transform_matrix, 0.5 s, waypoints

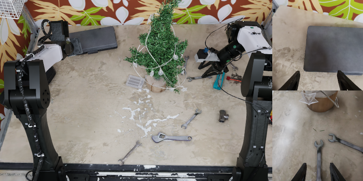R 441 -232 50, -12 63 -77, 99 17 -2, 41. L 566 341 71, 67 15 -73, 23 -97 1, 63. Camera -119 1 853, 50 5 -86, 2 -100 -4
right matrix: -0.118 0.986 -0.119 0.441 0.760 0.166 0.628 -0.232 0.639 -0.016 -0.769 0.050; gripper: 0.041
left matrix: 0.706 0.228 0.670 0.566 0.173 -0.973 0.149 0.341 0.687 0.011 -0.727 0.071; gripper: 0.063

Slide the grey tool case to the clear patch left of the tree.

right matrix: -0.120 0.986 -0.117 0.441 0.756 0.167 0.633 -0.232 0.644 -0.012 -0.765 0.050; gripper: 0.040
left matrix: 0.712 0.213 0.669 0.561 0.155 -0.977 0.146 0.253 0.685 -0.001 -0.728 0.042
